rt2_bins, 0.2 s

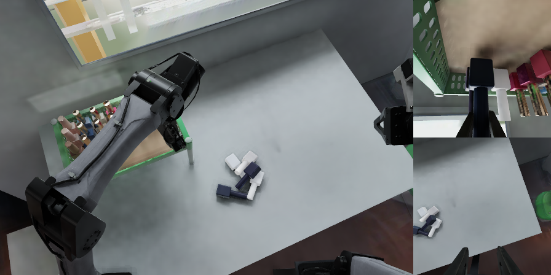R 283 -350 318, 47 2 -88, 3 -100 -1, 35. L 404 148 212, 47 36 -81, -57 82 3, 17. Camera 31 23 878, 39 -2 -92, -5 -100 0

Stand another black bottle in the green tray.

0 126 141 118 118 136 154 155 128 129 124 128 128 128 252
